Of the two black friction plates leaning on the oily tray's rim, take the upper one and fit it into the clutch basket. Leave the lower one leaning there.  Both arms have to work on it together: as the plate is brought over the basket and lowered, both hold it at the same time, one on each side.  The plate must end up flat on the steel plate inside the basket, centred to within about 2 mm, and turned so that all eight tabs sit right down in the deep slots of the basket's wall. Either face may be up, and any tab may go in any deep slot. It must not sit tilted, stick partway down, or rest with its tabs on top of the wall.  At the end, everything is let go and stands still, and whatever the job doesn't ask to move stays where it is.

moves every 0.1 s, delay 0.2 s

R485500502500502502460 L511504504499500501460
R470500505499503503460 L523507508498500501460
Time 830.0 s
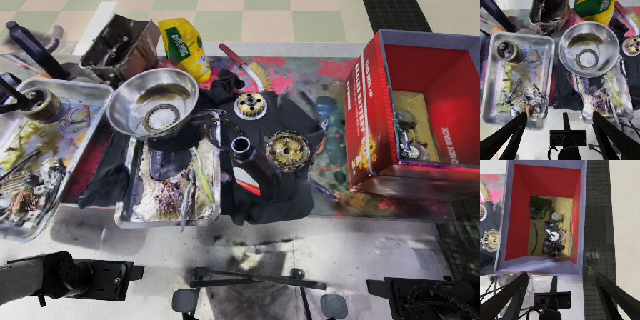C565 R614565298505588547600499491094 L391566310503589545600500493094

R458499507499505504460 L531510511496500502460
R471499504499507504470 L520509511497497502470
R475499504499511504480 L517510512497495502480
R473499504499512504494 L520509513498494503494
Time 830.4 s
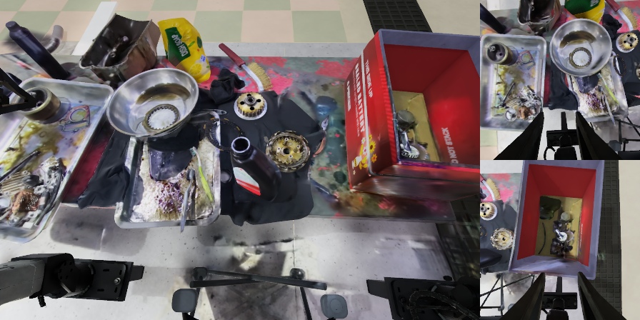C565 R603565300501588547600502494038 L399568312505591542599500488038

R463498506499511504500 L527510514498495503500
R473496504500510503500 L520507512499496502500
R476495505500511503500 L517506513500495502500
R474495504500512504500 L520505514500495503500
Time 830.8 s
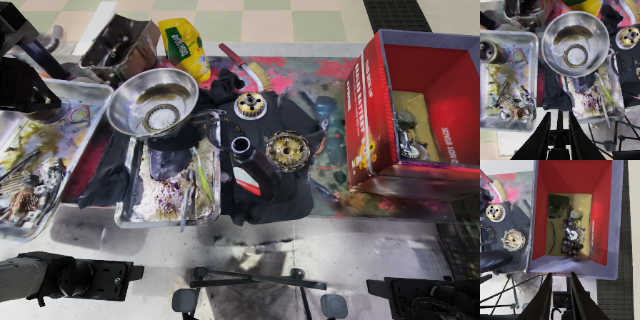C565 R591567302500590544599506489025 L408572314503593537599501488026

R464496506500511504500 L527507516500496503500
R474497503499510503500 L521504515501496502500
R476498503499511503500 L519502515501495502500
R474498504499512503500 L521501515502495502500
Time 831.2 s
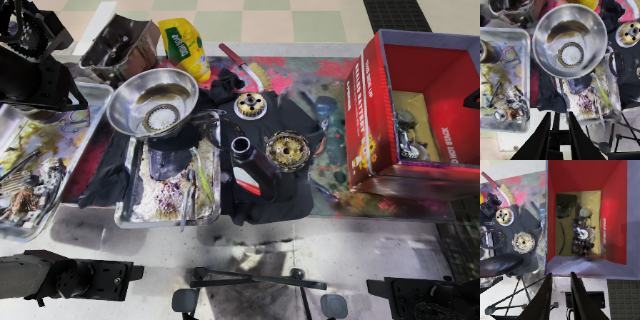C565 R579567304498590544598510484025 L416577317501594533599503488026

R465499504500511504500 L528504516501497503500
R474499503500509503500 L521504512500497503500
R476501504500510503500 L520505514500496503500
R473500506501511503500 L521505514501496502500
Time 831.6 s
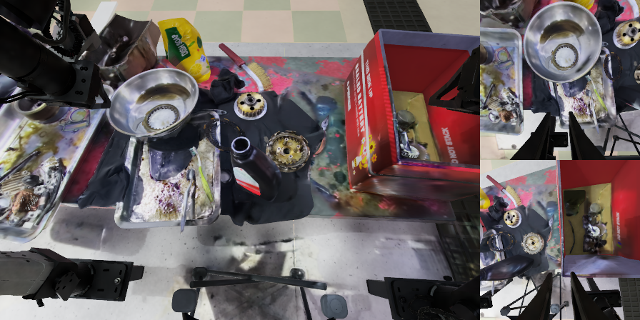C565 R568569305497591542597513478025 L424580320499595530599504489026

R463501508501510504500 L527507514500497503500
R472501506500508503500 L520506511500497503500
R474502508501509503500 L520507512500497503500
R472502509502510504500 L520509511499497503500
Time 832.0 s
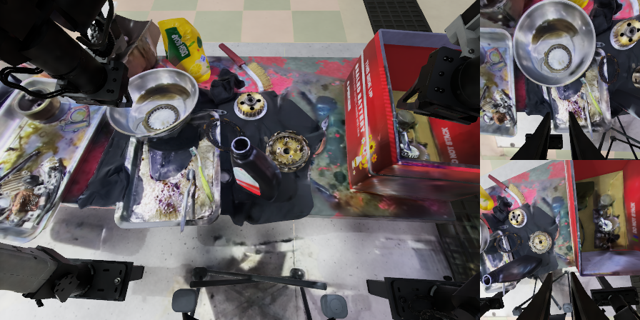C565 R557572306496592540595516473025 L433584323498596528599505489026

R463504510502509504500 L526511513499497503500
R471503509502508503500 L519509509499498503500
R472506511502509504500 L518512508498497504500
R471507511503509504500 L518512509498497504500
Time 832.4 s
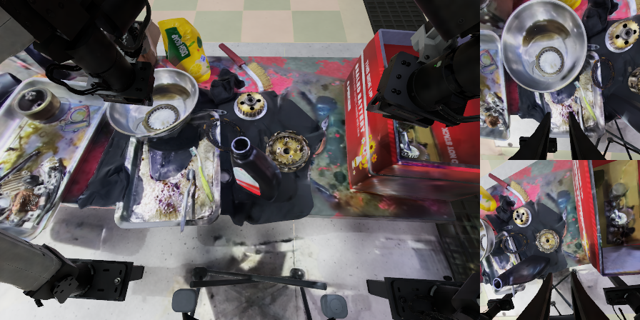C565 R547575308496592538593518467025 L441588327497597526599506489026

R463509512503509505500 L523515511498498504500
R470506510503507504500 L516514505497498504500
R471510510503508504500 L515516504497498505500
R472512511503509505500 L516516506497498505500
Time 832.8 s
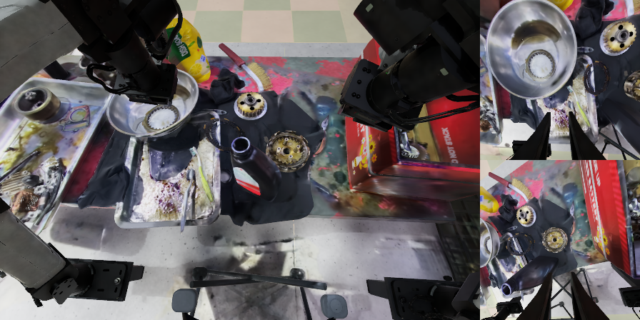C565 R537580309495593537590521462025 L449593330496597524599507490026

R466516512503509505500 L521519508497498505500
R472514510502507504500 L513517503496498505500
R474517510502507504500 L510520500495498506500
R475519510503508505500 L510521501495498506500
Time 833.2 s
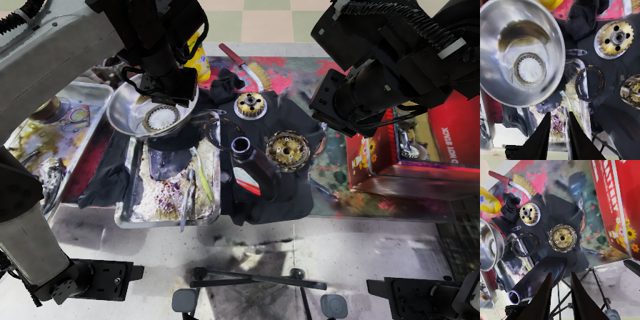C565 R528586311493593537587524457025 L457599333496597523599507490026

R473524510502508505500 L514523503496499506500
R477526507501507503500 L510522499495499506500
R483529506500506502500 L506521497495499506500
R488526505500506502500 L502516497496499505500
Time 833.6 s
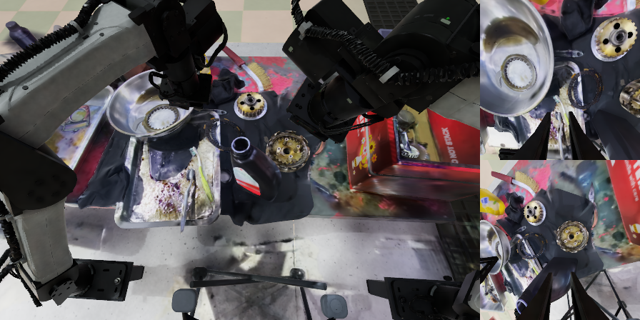C565 R520591313490592538583529452025 L462606336494598520599508490026

R490523504500505502500 L502515498496499505500
R489520504500504501500 L502514497496499505500
R490519502500503501500 L503513497497499505500
R492518501 L500512495496499505500
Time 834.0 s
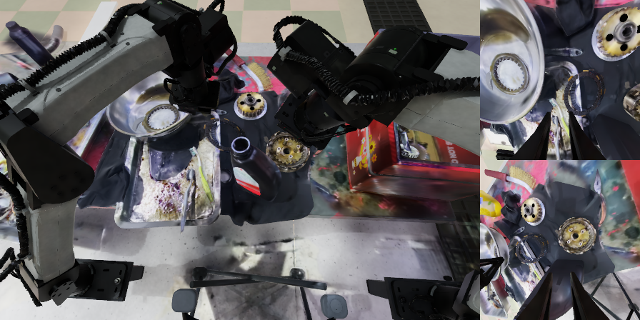C565 R517598314489592539580531448025 L465611336492598517599510490026

R494517500 L499509495497499504500
R494515501500502500500 L499509496497499504500
R494516501 L499509496497499504500
R494517500499503499500 L500511497497500504500
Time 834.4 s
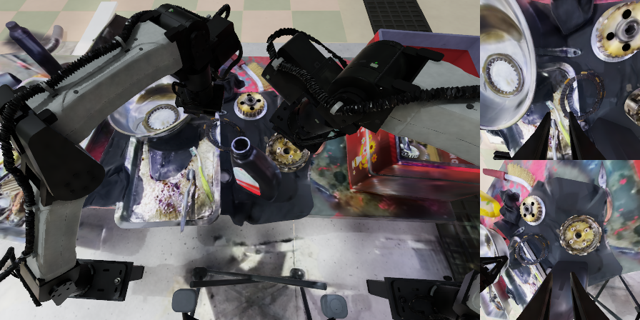C565 R515601314488591539578533447025 L466614337491598516599510490026

R495515500 L500509496497500504500
R497512499 L500506496497500504500
R499509499 L499503496498500503500
R500507499 L498503495498500503500
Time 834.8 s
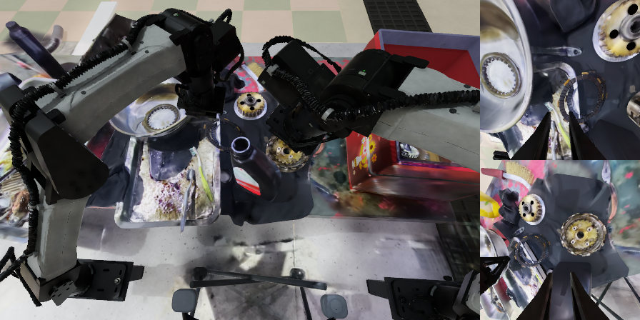C565 R514604315488591539577534446025 L467616337490598515599511490026

R500507498 L496503494497499504500
R500508498 L496503494497499504500
R501507499 L496503494497500504500
R502506499 L496503495498500503500
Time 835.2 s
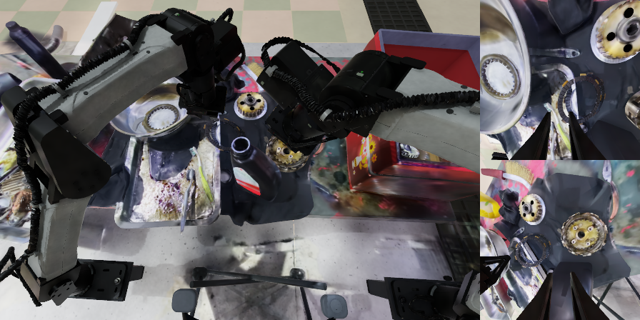C565 R513604315487591539577534446025 L467616337491598516599511490026

R503504500 L496502497
R502501500 L497500499
L497500500
L498500500
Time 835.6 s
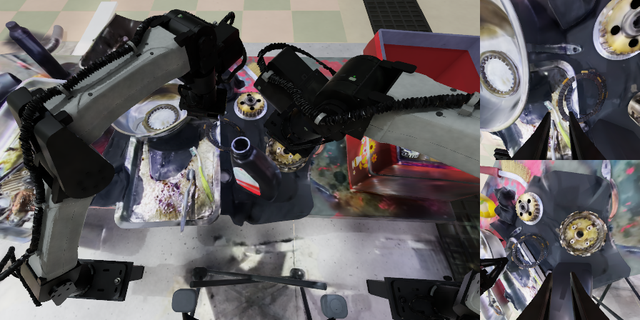C565 R513606314489592539577532445025 L467617336489598514599512490026

hold
hold
hold
hold
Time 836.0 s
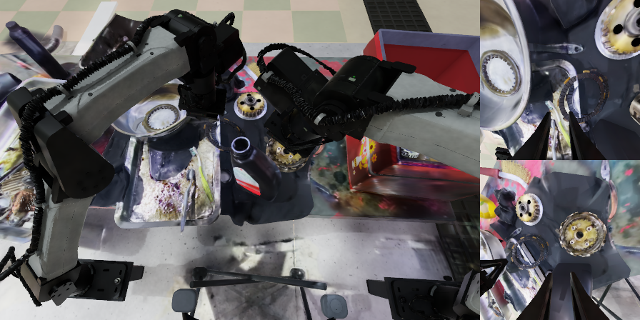C565 R513606315490591539577532445025 L466617336488598514599513490026

L499507499499500501500
L498513499
L497517498498500501500
L499517500
L502511504501501498500
L504508506502501497500
L504506506502501497500
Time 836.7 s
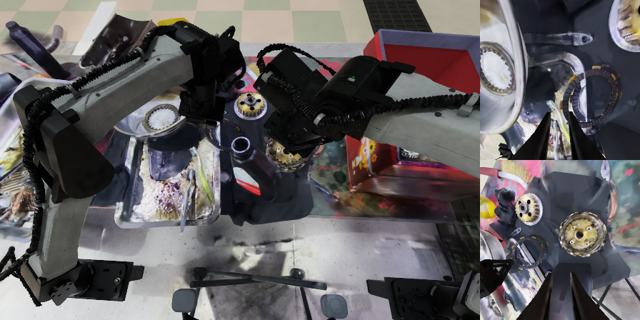C565 R513606315490591539577532445025 L464622333484598509598517490026

L504507506502501496500
L503508506502501497500
L503505506502501497500
L504500506503501496500
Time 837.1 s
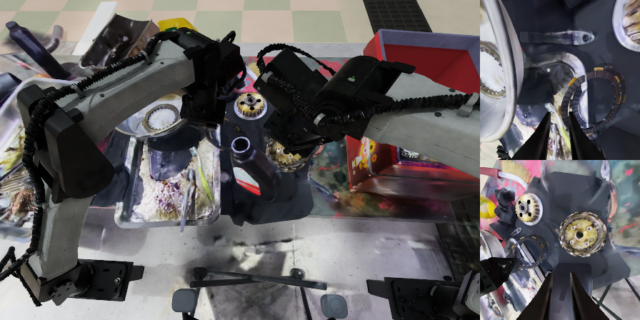C565 R513606315490591539577532445025 L464625333483598509598517489026

L504499506502501496500
L504499505502501497500
L504496505502501496500
L505496505502501496500
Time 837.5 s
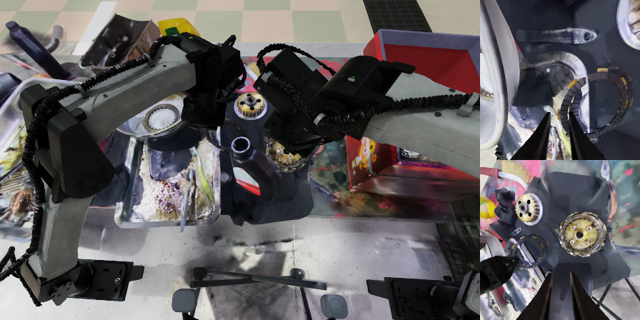C565 R513606315490591539577532445025 L464626333483598509598517489026

L504497504502501496500
L503497503502501497500
L502496501
L502493501
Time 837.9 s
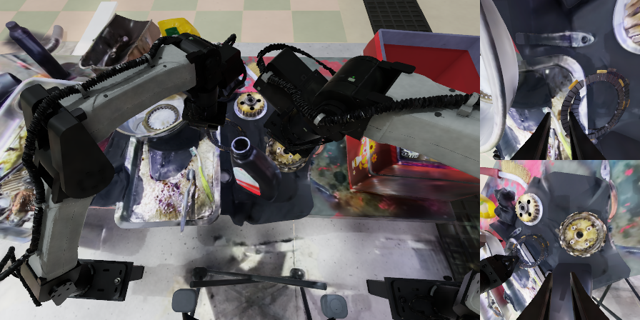C565 R513606315490591539577532445025 L465627334484598510598517490025

L502492501
L501493501
L500494500
L499496500
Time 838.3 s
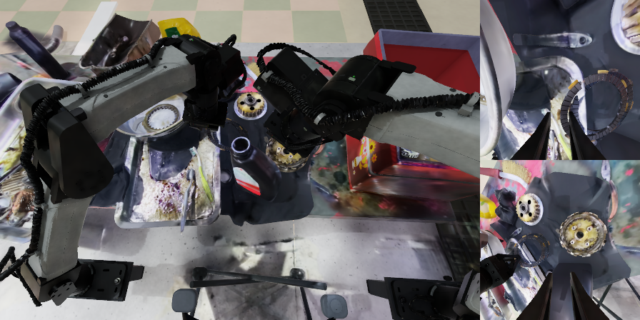C565 R513606315489591539577533445025 L466627335486598511598515489025

L499498500
hold
hold
hold
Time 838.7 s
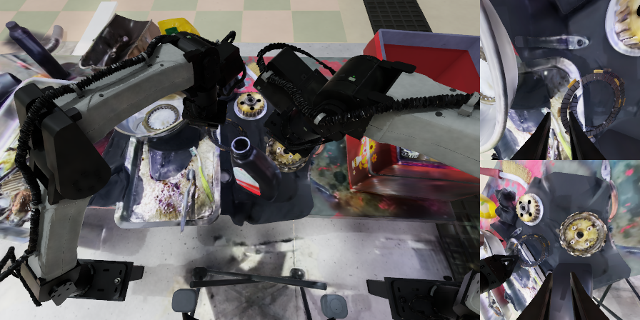C565 R513606315489591539577533445025 L466626335487598511598514489025

L502502500499501498500
L504503502498502496500
L505503502498502496500
L504503503499502497500
L504503502
L505502502
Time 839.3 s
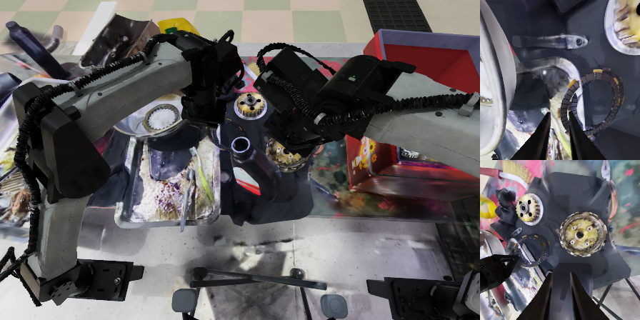C565 R513606315489591539577533445025 L466626335489599510599512488025

L504502502
L504502502
L503502502
L503502502
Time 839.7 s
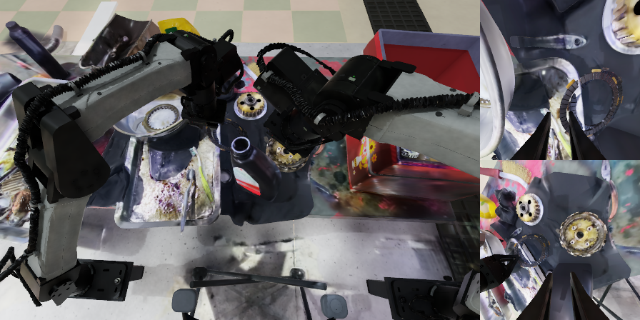C565 R513606315489591539577533445025 L466626335490599509599511487025

L502502501
L502502501
L501502500
L501502500
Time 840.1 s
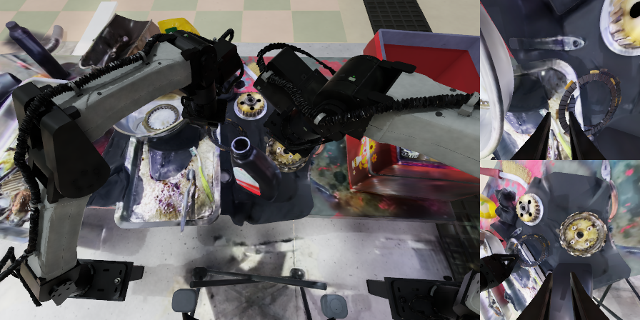C565 R513606315489591539577533445025 L467626335491599510599510487025

L501502500
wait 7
L500502500
L500502500
L499502500
L499504499
L499504498
L499504498
L499503499
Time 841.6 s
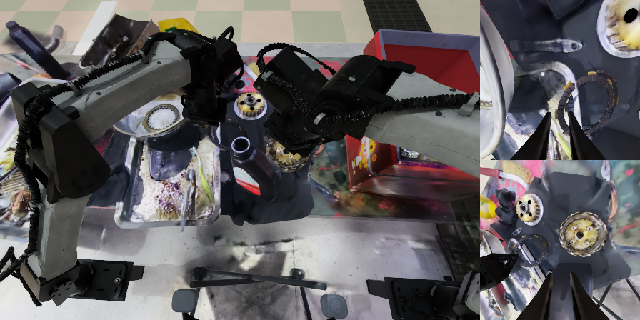C565 R513606315489591539577533445025 L467625336492599511599510487025

L498502499
L499502499
hold
hold
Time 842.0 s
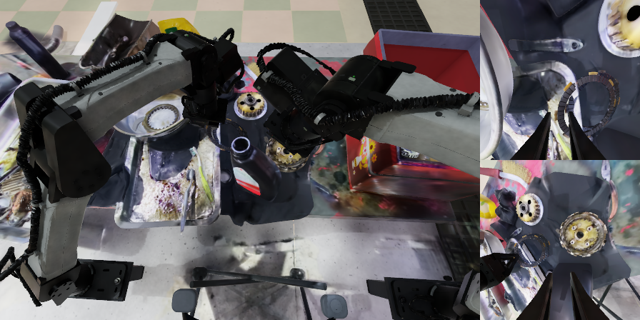C565 R513606315489591539577533445025 L467626336491599510599510487025

L499501499
L499502498
L499502498
L499502498
L498502498
L498502498
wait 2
L501498501
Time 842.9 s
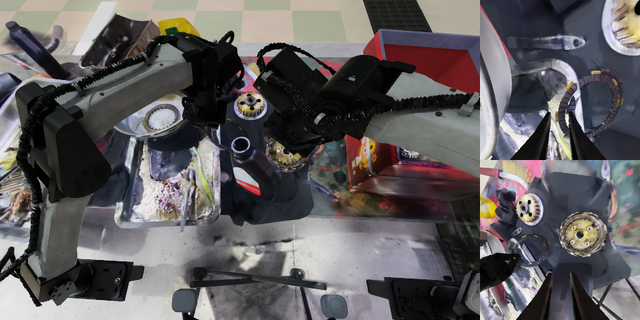C565 R513606315489591539577533445025 L467627335491599509599511487025

L500498501
L500498501
L500498500
L501497500
L501497500
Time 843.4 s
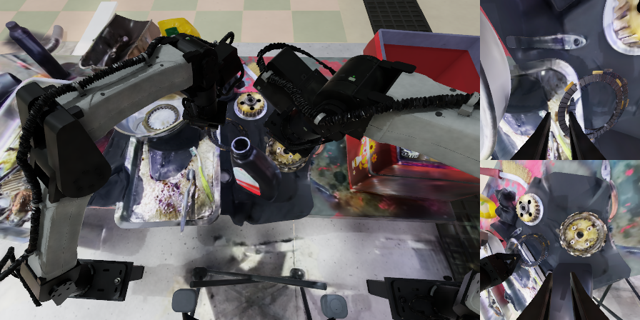C565 R513606315489591539577533445025 L467628335490599509598511487025

L500496501
L500497501
L500497501
L501497501
L501497501501500499495
L501497501501500499495
L500497500501500500490
L499497500501500500490
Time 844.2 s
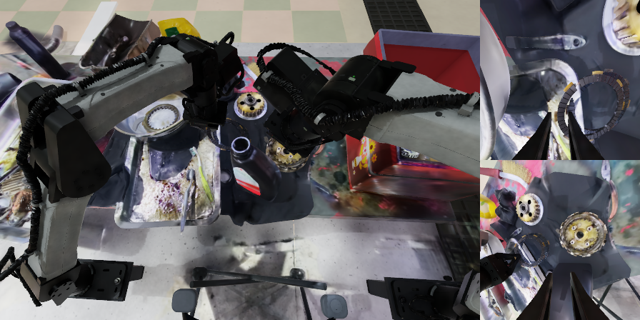C565 R513606315489591539577533445025 L467628335491599509599510487022

L499497500501500500491
L498497500500500500493
L498497500500500501494
L499497499500500501495
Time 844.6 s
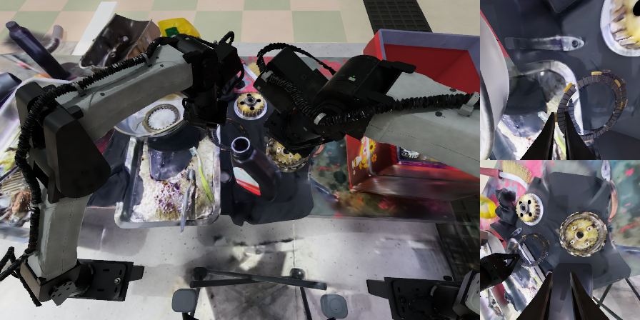C565 R513606315489591539577533445025 L467628335492599510599510487013

L499497499500500501505
L499497500
L498497500
L498497500
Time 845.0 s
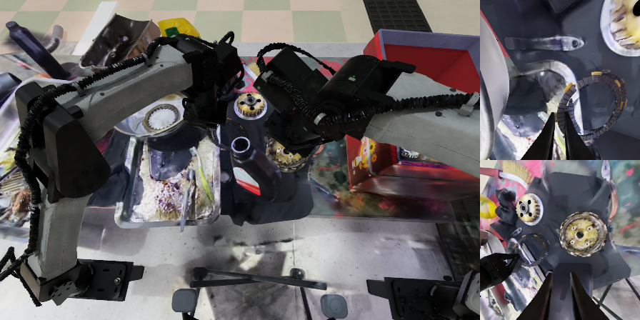C565 R513606315489591539577533445025 L467628335492599510599510487013

L499497500
R499504507500498500500 L499492500501502498500
R498507513500496500500 L500488500501504495500
R498511519500494500500 L501481500502509490500
R498513522500492500500 L502478500502513486500
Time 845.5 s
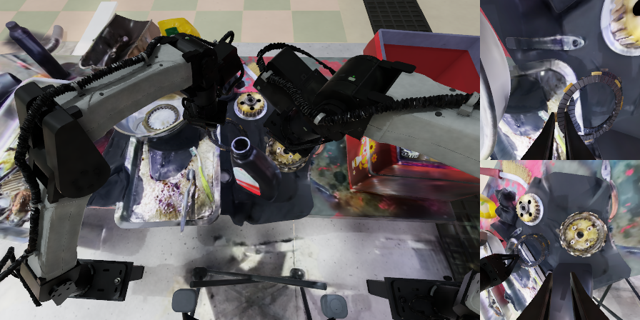C565 R513606315489591539577532445025 L467627335492599510599510486013

R498512526500492501500 L514479506502514483500
R495510529501491502500 L526481513503514482500
R493508527502491503500 L538493517503514483500
R493507524502492503500 L543500518503513484500
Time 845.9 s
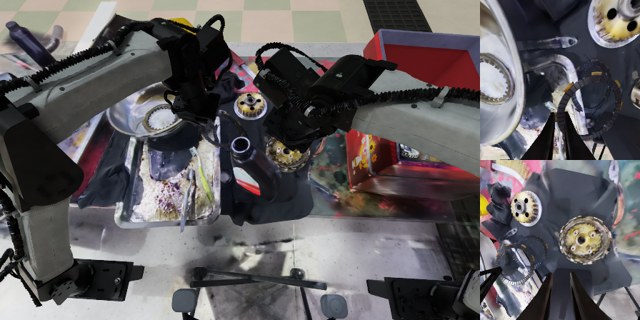C565 R513611319490593536581529448025 L465618334500599511597503478013

R494505521502493503500 L541510517501512486500
R494502517503494503500 L531522513499509491500
R495501515503495503500 L527528510497508492500
R496501514502495503500 L526526509498507493500
